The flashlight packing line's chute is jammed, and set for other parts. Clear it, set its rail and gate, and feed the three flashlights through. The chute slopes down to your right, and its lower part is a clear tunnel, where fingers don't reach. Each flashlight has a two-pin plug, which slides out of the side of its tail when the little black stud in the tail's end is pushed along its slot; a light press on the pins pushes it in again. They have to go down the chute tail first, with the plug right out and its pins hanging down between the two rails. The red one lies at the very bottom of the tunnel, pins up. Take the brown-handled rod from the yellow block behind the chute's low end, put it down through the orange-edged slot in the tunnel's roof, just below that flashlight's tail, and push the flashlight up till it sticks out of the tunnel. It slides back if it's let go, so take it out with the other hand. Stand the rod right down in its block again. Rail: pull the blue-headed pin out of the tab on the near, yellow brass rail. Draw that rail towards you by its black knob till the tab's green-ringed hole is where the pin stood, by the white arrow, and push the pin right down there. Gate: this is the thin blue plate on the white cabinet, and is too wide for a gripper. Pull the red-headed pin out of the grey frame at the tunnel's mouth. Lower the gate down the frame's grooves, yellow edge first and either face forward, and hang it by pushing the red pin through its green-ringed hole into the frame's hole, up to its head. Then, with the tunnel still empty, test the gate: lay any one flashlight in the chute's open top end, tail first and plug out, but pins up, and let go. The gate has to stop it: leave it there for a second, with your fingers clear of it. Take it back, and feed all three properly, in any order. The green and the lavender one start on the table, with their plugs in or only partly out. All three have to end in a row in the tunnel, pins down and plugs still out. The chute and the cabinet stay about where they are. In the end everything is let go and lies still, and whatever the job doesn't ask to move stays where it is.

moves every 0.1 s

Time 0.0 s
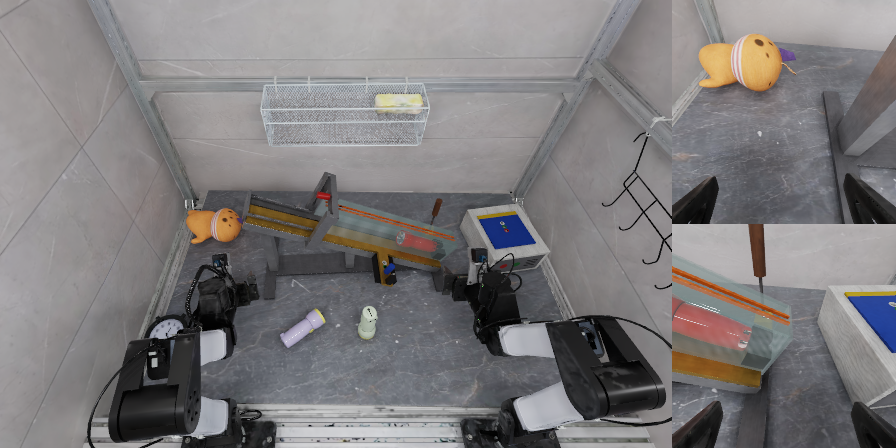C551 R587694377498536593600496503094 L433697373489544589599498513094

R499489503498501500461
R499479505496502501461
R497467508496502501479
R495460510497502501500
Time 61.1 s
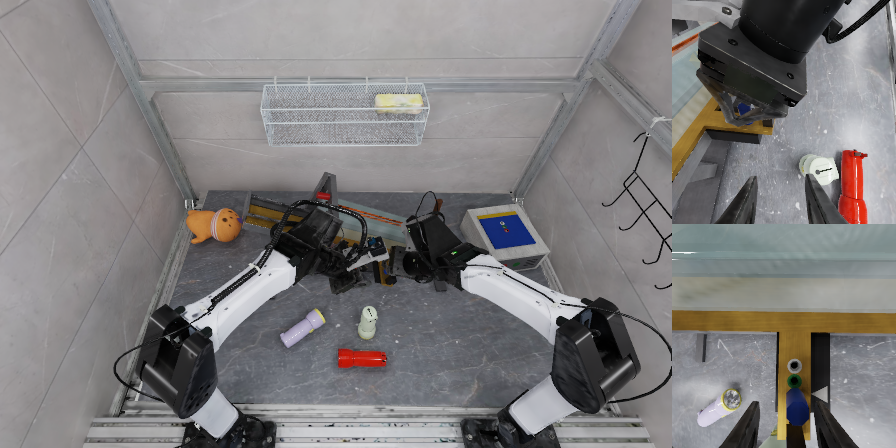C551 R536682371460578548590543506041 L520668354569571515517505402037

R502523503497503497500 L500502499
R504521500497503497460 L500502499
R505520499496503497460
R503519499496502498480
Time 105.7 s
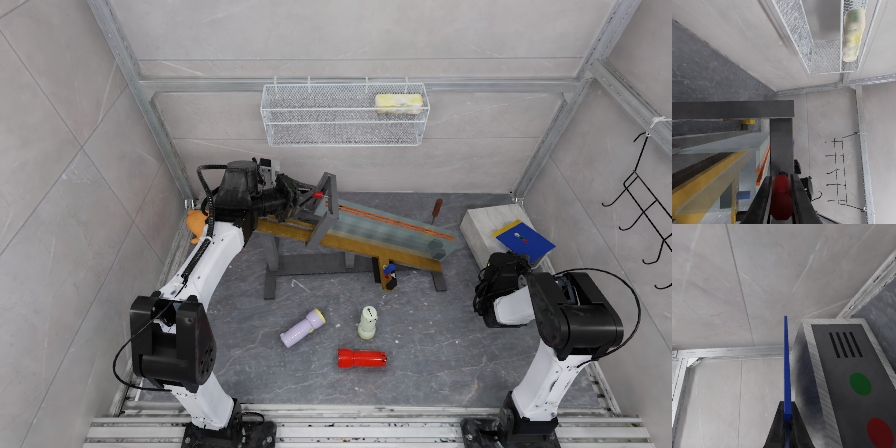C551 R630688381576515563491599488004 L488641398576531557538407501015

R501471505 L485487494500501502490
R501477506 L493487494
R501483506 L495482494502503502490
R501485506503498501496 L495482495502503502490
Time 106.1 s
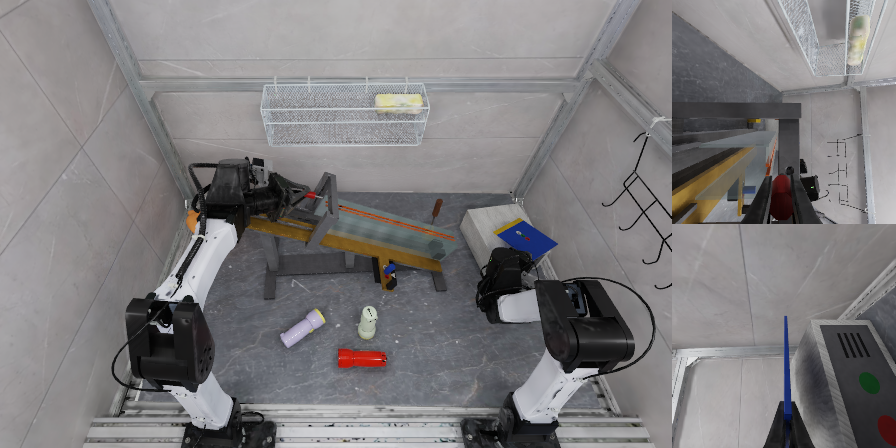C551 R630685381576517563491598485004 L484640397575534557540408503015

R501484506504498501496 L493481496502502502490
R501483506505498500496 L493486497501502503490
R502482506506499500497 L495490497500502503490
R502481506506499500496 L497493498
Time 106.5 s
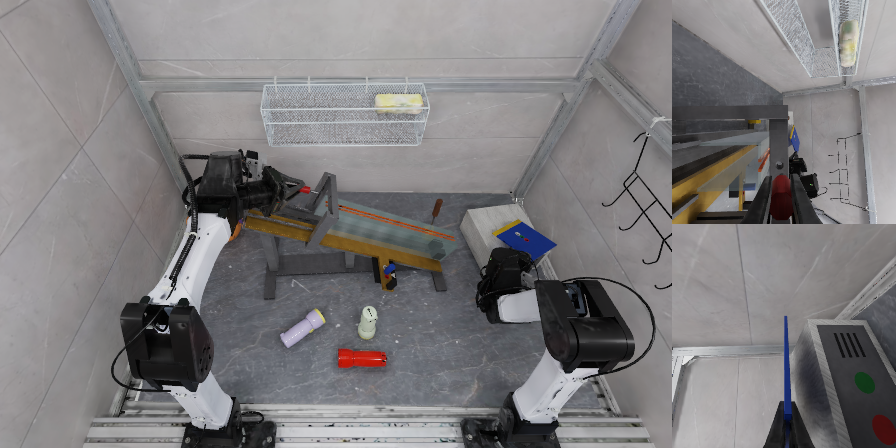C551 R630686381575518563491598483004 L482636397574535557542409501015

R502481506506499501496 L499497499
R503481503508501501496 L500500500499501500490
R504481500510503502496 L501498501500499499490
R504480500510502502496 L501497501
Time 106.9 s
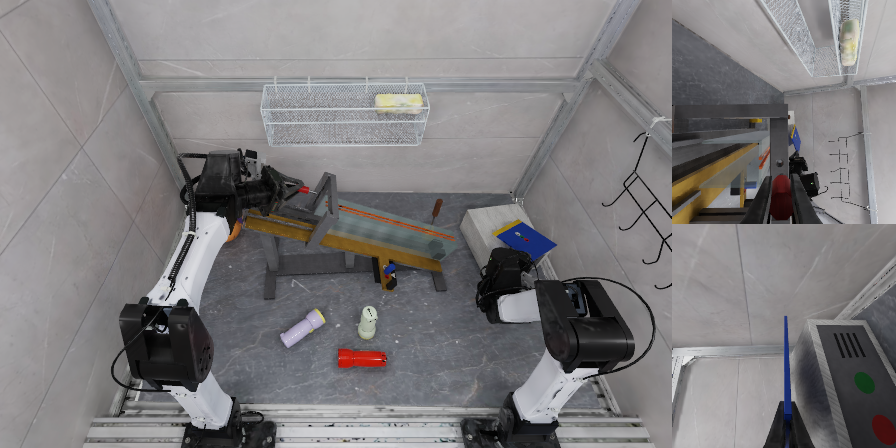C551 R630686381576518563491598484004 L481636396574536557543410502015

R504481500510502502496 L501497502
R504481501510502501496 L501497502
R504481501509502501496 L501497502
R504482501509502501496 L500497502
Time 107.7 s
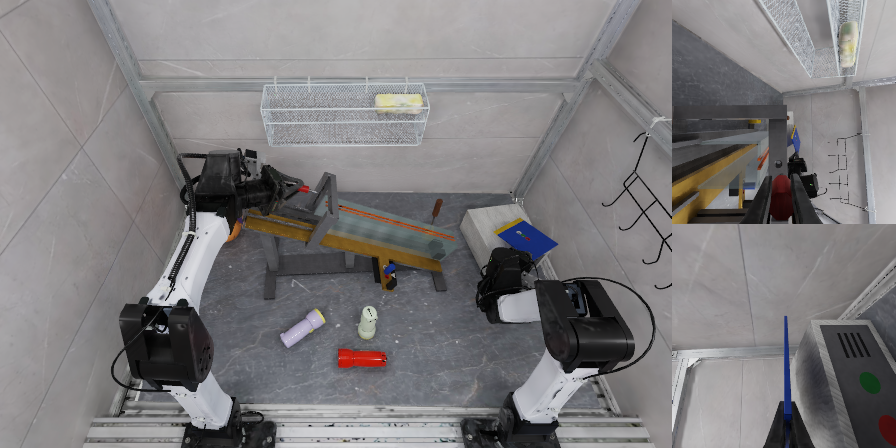C551 R630685381576517563490599486004 L481636397574536557542409502016

R503484501507501501496
R503484501507501501496
R503484501507501501496
R503484500507501501496
R503484500507501501496
R503485501507501501496
R503485501507501501496
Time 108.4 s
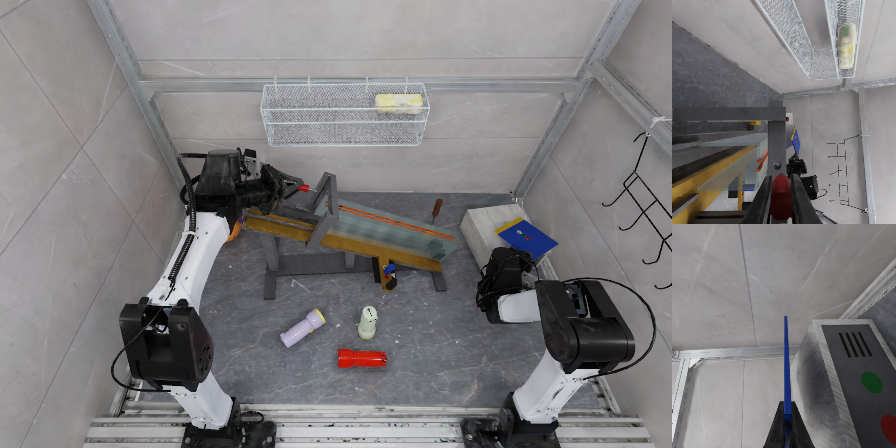C551 R630684381576516563490599487004 L481635397574535558542409502016

R503486501506501501496
R503486500506501501496
R503486500506501501496
R503486501506501501496
R503487501506501500496
R503487500505501500496
R503487500505501500496
R503488500505501500496
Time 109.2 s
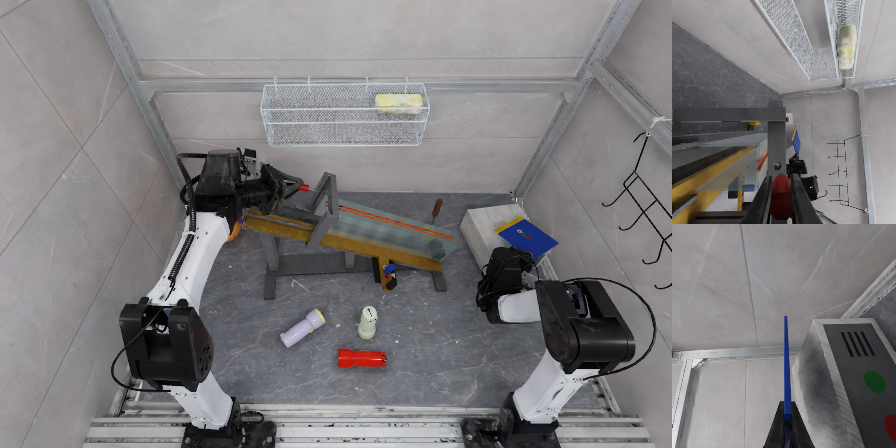C551 R630684381576516563490599488004 L481635397574535558542409502016

R503488500505501500496
R503488500505501500496
R503488500504501500496
R503489500504501500496
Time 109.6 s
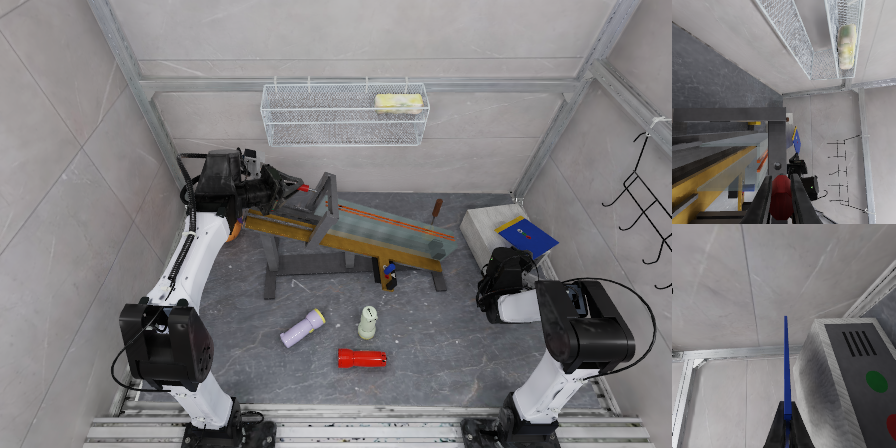C551 R630684381576515563490599489004 L481635397574535558542409502016

R503489500504501500496
R503490500504501500496
R503490500504501500496
R503490500504501500496
R503490500503501500496
R503491500503501500496
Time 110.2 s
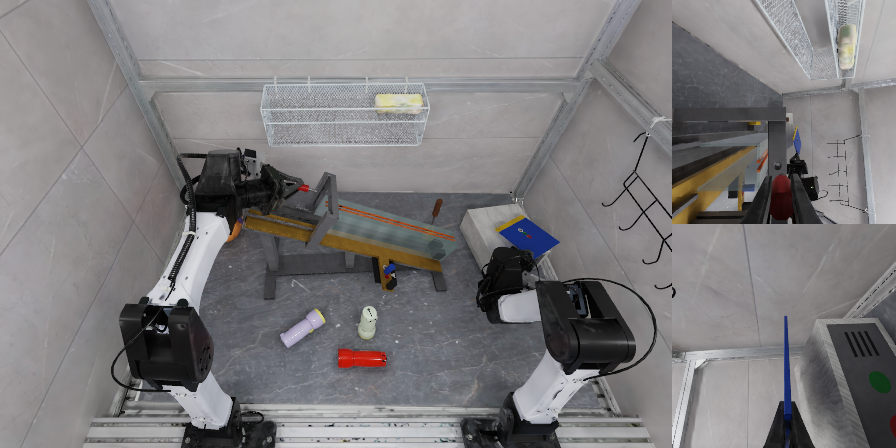C551 R630683381576515563490599490004 L481635397574535558542409502016

R502491500503501500496
R502493500
R501493501
R501493501
R501493501
R501493501
R501493501
R481480502500495495496
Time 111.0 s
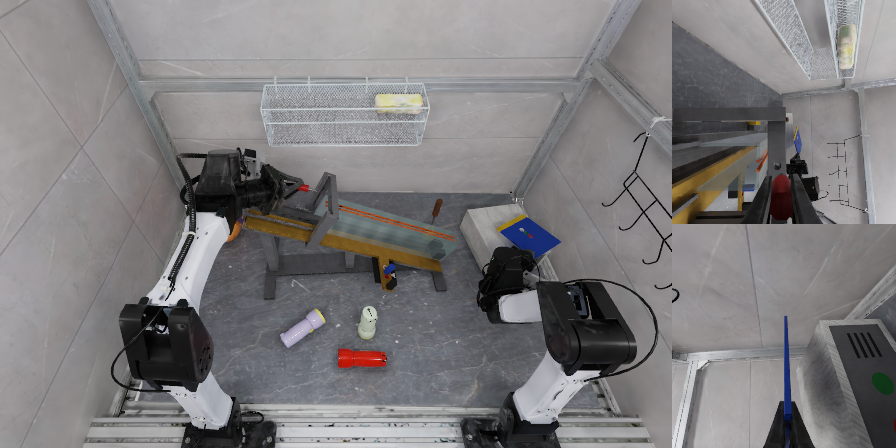C551 R631682381577514563490599490004 L481635397574535558542409502016

R462468503498490490496
R445459503495486485496
R438461502492484482497
R440467500488486480496
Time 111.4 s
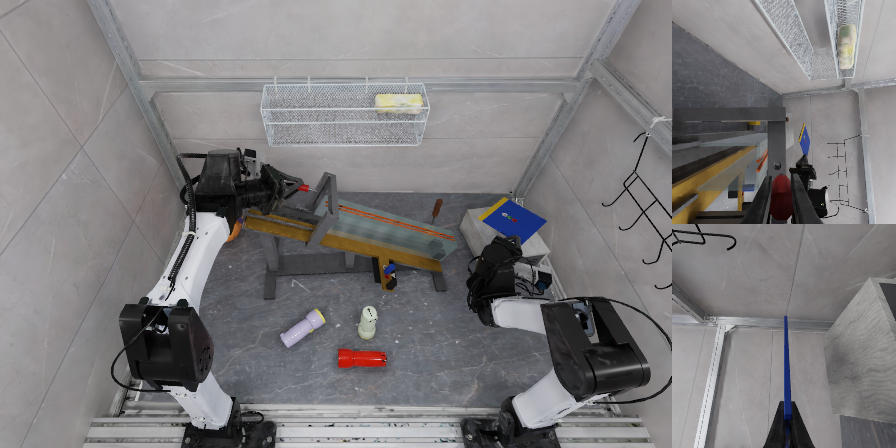C551 R614667382567504574504600492004 L481635397574535558542409502016

R443469500487487479497
R442468501487486478496
R441465504487486478496
R440463505487485478496
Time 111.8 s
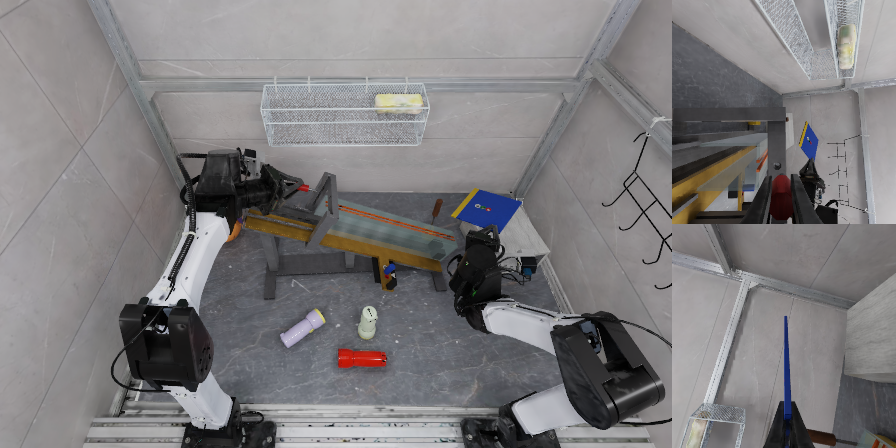C551 R595655382555498583523596487004 L481635397574535558542409502016

R439464505487485477496
R439466505487485476496
R438468505486485476496
R437469505486484476496
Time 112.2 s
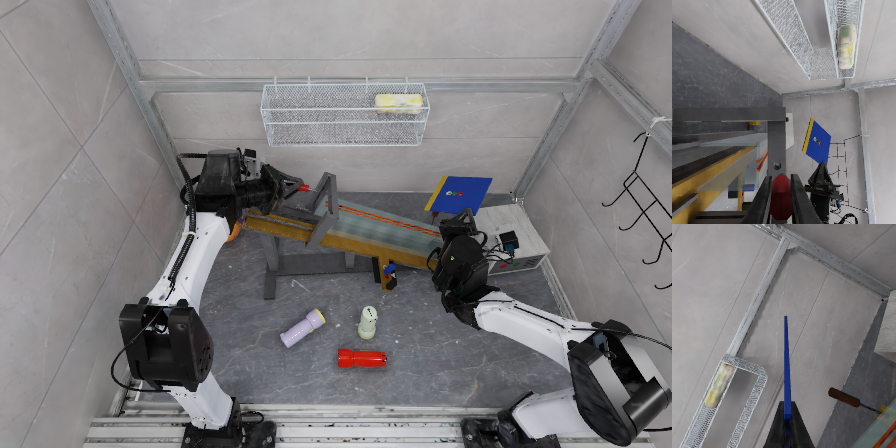C551 R576641383541495591543589486004 L481635397574535558542409502016

R436467504487484476496
R436468504487483475496
R435469504487483475496
R433472505487482474496
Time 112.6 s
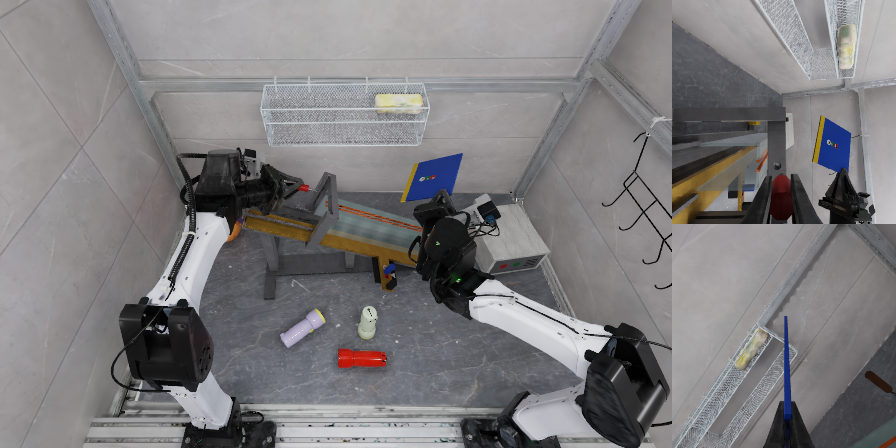C551 R558625383527494596559580488004 L481635397574535558542409502016

R430477506486481473496
R428485508485481472496
R428488508485481472496
R432491507486482473496
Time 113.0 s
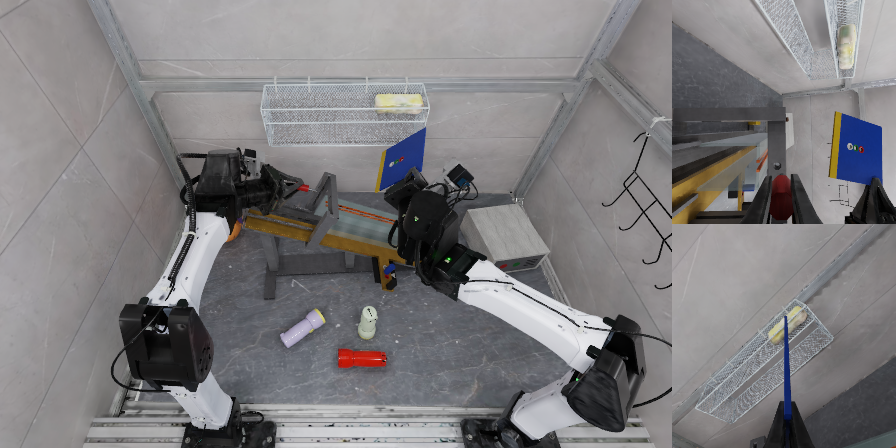C551 R540612384512498599574566493004 L481635397574535558542409502016

R436493505487482475496
R440496504488483476496
R443498503488484478496
R450510502489486481496
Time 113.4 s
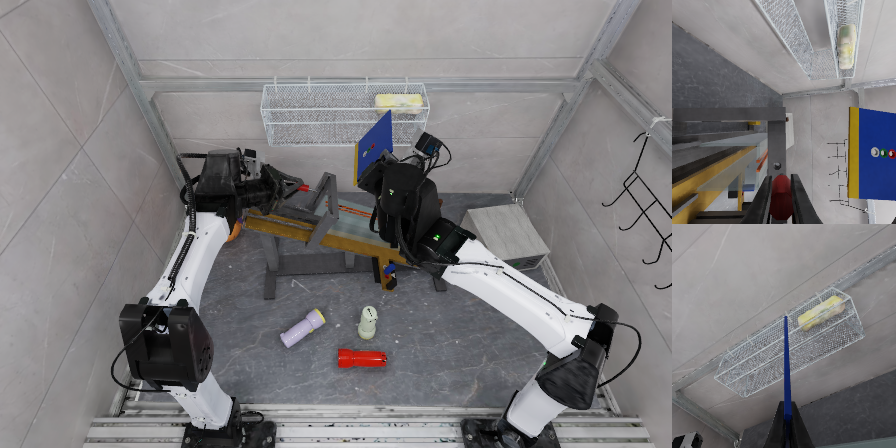C551 R525602385499503600584554499004 L481635397574535558542409502016

R458520501490489484496
R466528501491491486496
R471527502493493489496
R476523502495494492496
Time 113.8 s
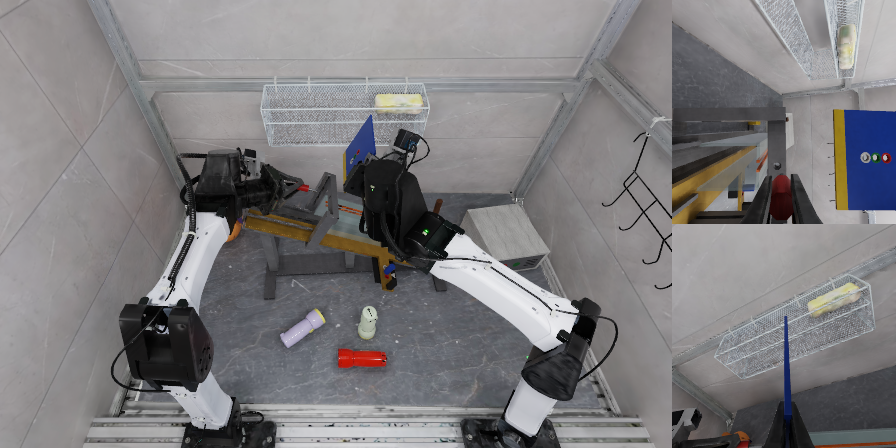C551 R518606386495509599589545501004 L481635397574535558542409502016

R479519501497494495496
R481518500497495496496
R480520500498495497496
R480523500498495497496
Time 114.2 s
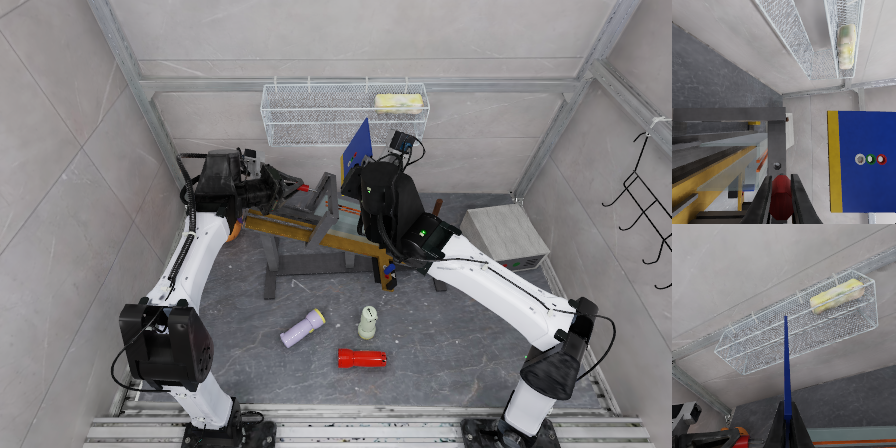C551 R517607385494510599590544501004 L481635397574535558542409502016

R481522501498496497496
R483517501498496497496
R485511501499496498496
R485512501498496498496
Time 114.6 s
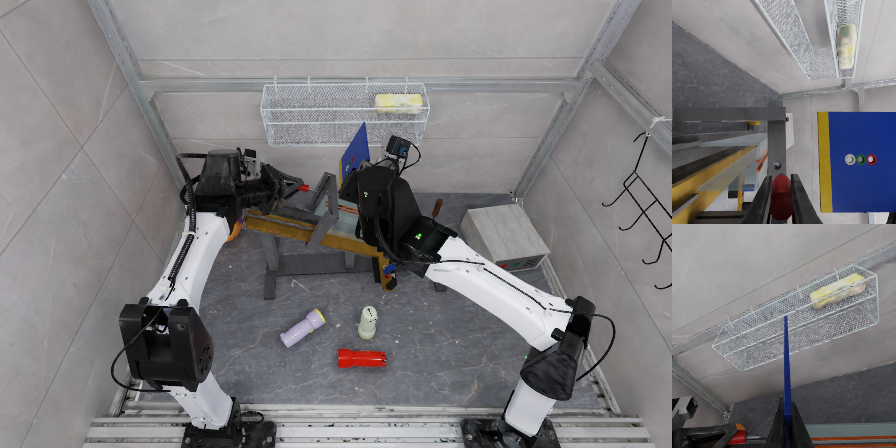C551 R516609385493510599590543502004 L481635397574535558542409502016

R485512501498496498496
R485512501498496498496
R485512501498496498496
R485512501498496498496
R485512501498496498496
R486511501498497498496
R490508501
R495502500
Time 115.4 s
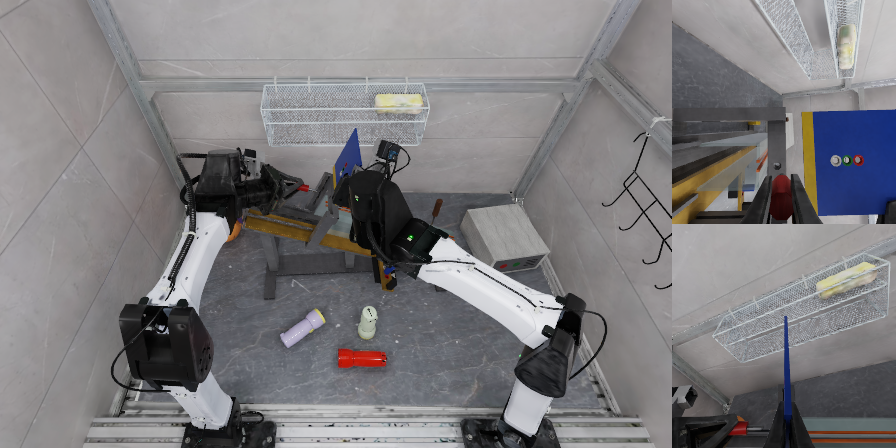C551 R513613386491513599591541503004 L481635397574535558542409502016

R499497499
R500496499
R501496499
R501496499
R500496499
R501496499
R501496499
R501496499
R500496499
R500496499
R499500498
R498503497
R499503497
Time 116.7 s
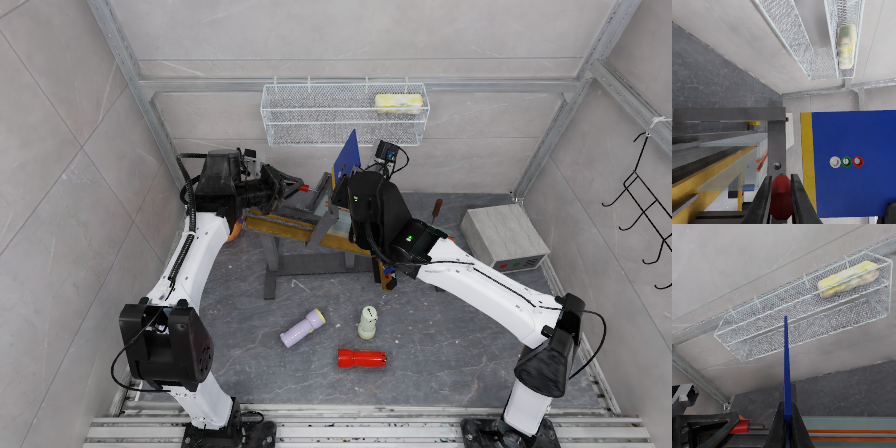C551 R512613385490513599591541504004 L481635397574535558542409502016

R499506497
R499508498501501501496
R500507498
R500505497
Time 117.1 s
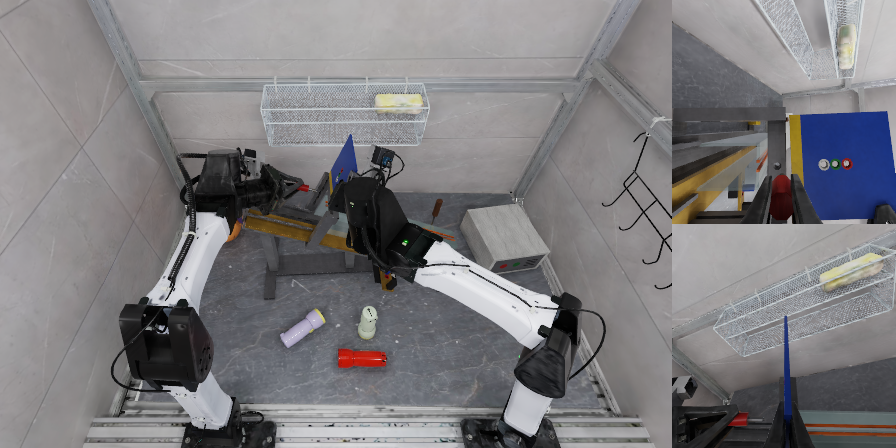C551 R510616385489513599591540504004 L481635397574535558542409502016

R502503496502502502496
R503502496502502501496
R504500497502502501496
R505499497
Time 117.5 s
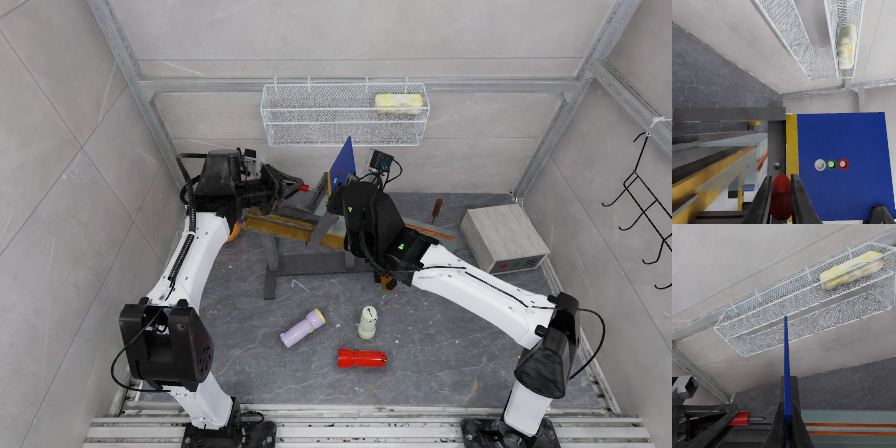C551 R510617385490512599591542504004 L481635397574535558542409502016

R505499497
R505499497
R505499497
R505499497
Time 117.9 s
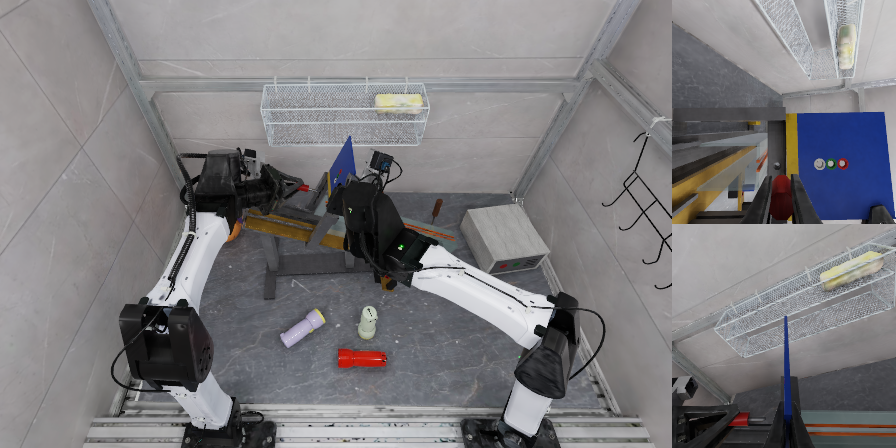C551 R510618385490511599591542504004 L481635397574535558542409502016

R505499497
R504498497
R503497498
R503497498
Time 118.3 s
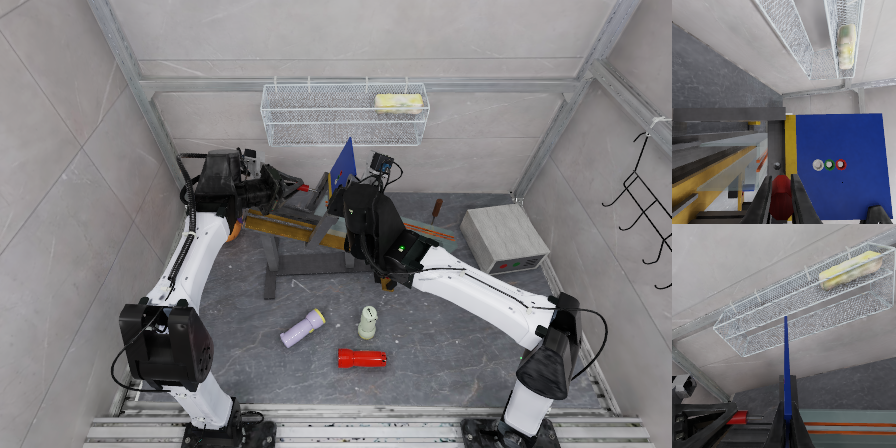C551 R510618384490511599591541504004 L481635397574535558542409502016

R503497498
R503497498
R503496498
R503496498
R503496499
R503498499
R503499498
R503500498
R502501498
R501501499
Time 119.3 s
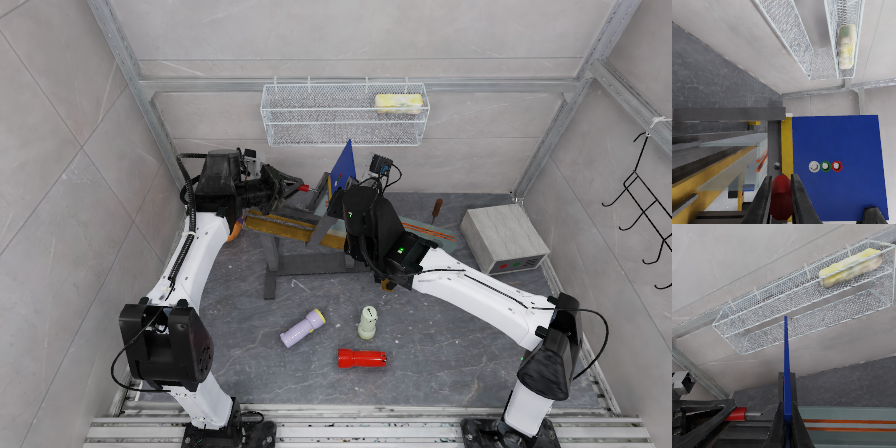C551 R510619384490512599591541504004 L481635397574535558542409502016

R500503499
R500504499
R500503499
hold
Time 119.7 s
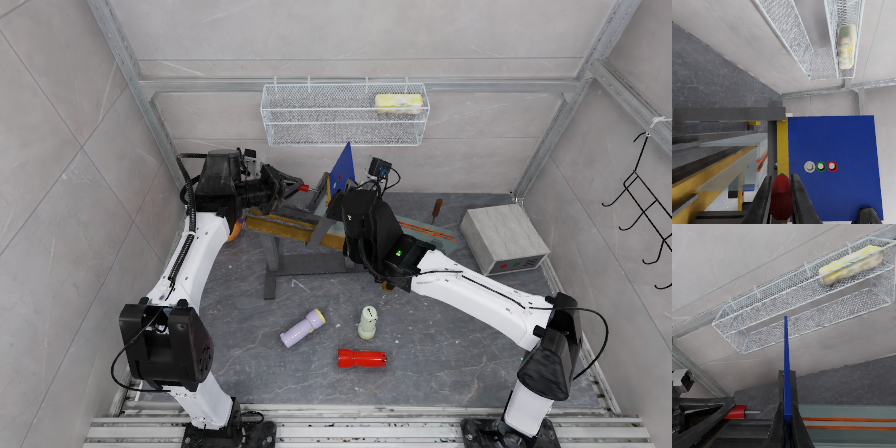C551 R509620384490511599591541504004 L481635397574535558542409502016

hold
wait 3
R498507500 L503503500
R494513500 L506506500
R491520500 L508508501501499500490
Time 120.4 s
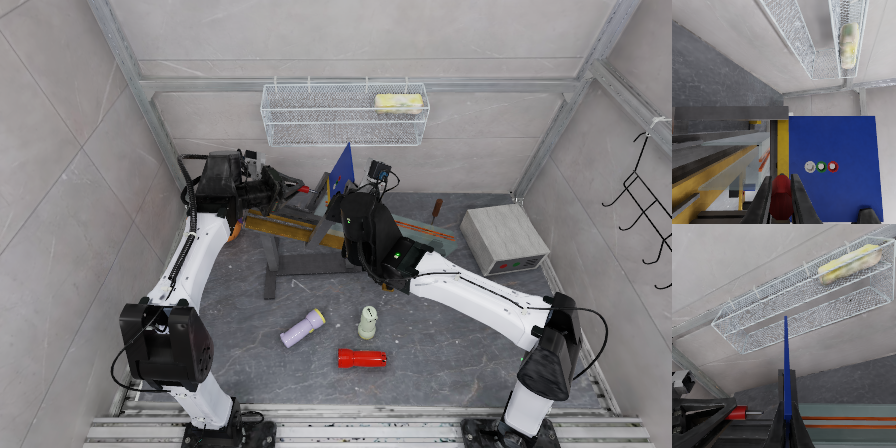C551 R509622383491510599591542504004 L482637397574536557542409503016

R489523500 L510507501
R489521501 L508502502503498500490
R487522501 L506498503503497500490
R486524502498498497496 L504497503504497499490
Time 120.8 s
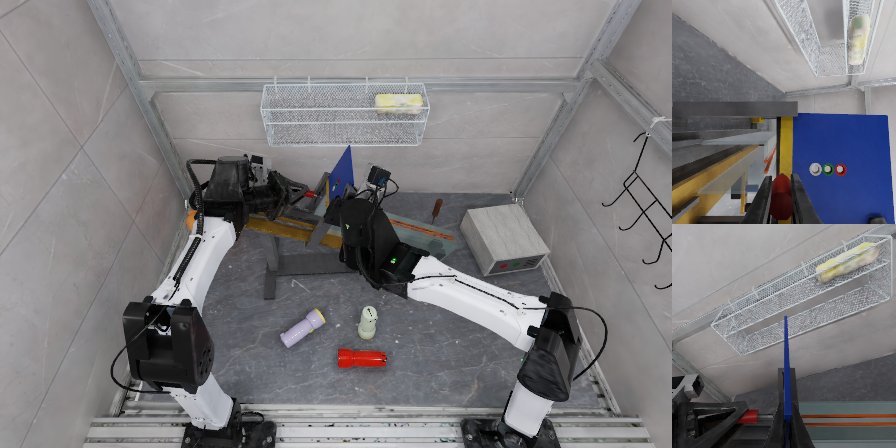C551 R509623383492508599590544503004 L484640396573536558543410503016

R484527502497498497496 L504498503503497499490
R483528502497498497496 L505499503502498499490
R484526503497498496496 L504498503
R485525502497497497496 L503497503
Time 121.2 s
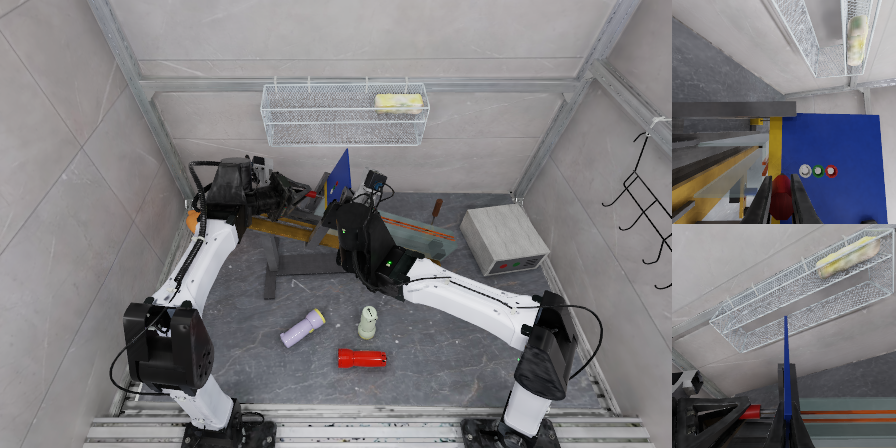C551 R507626383492509599590544503004 L485640396573536559543410502016

R486525502497497497496 L501498503
R486525502497498497496 L501498502
R485526502497498497496 L501499502
R485525502497498497496 L501498502
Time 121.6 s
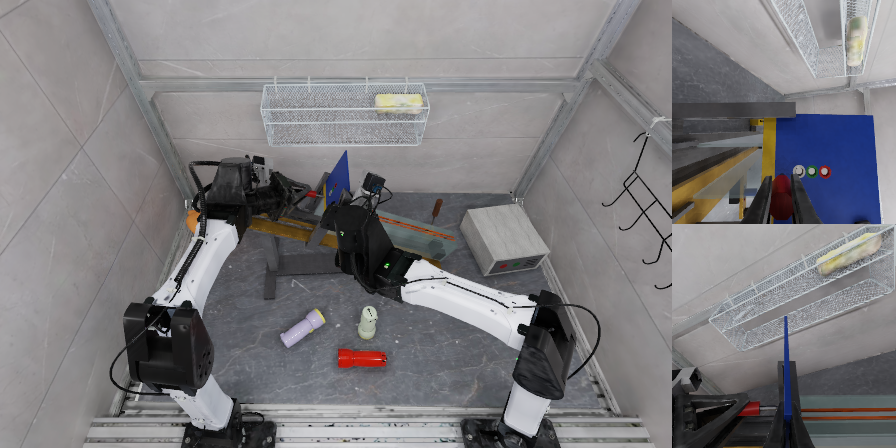C551 R507627383492508599590544503004 L485640397573535559543410502016

R487523502497497497496 L501498502
R488521502497497497496 L501498502
R488520502497497497496 L501498502
R488519502497498497496 L501498502
